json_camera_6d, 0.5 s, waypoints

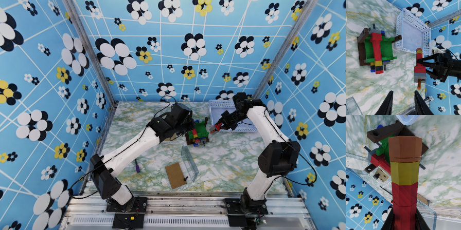R 258 64 839, -52 44 73, 58 81 -8, 26. L 94 49 740, 56 0 83, 74 -43 -51, 26. Camera 896, 0 -64 -77
{"right": {"position": [0.258, 0.064, 0.839], "rotation": [0.632, -0.382, 0.675, 0.576, 0.813, -0.080], "gripper": 0.026}, "left": {"position": [0.094, 0.049, 0.740], "rotation": [-0.356, -0.902, 0.244, 0.744, -0.432, -0.509], "gripper": 0.026}}

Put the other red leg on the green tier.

{"right": {"position": [0.201, 0.047, 0.837], "rotation": [0.667, -0.146, 0.731, 0.400, 0.898, -0.186], "gripper": 0.000}, "left": {"position": [0.094, 0.049, 0.740], "rotation": [-0.347, -0.904, 0.248, 0.749, -0.427, -0.507], "gripper": 0.026}}
